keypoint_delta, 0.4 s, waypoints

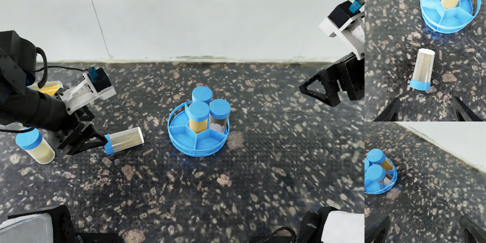R 269 351 358, -38 75 54, 83 1 56, 94. L -185 430 296, 43 86 29, 54 1 -84, 71. Camera 547, -1 81 59, 100 1 0

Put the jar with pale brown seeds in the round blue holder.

R500500500496500498503500503 L452517486519483474546487497
